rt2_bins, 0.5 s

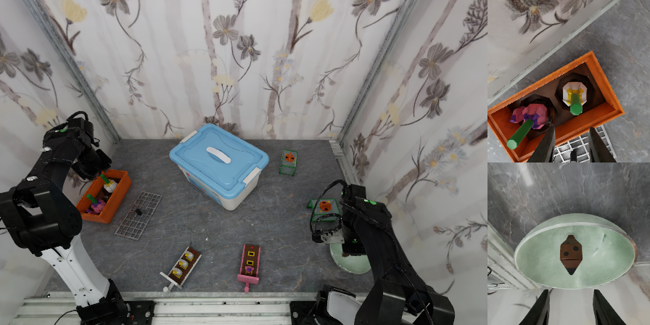R 173 -413 102, -5 -34 -94, 99 -15 0, 43. L 421 471 155, 20 27 -94, 79 -62 -1, 34. Camera -57 -60 803, 63 -1 -77, 0 -100 1

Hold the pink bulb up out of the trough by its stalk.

0 128 128 128 128 128 128 136 92 132 124 114 143 125 162
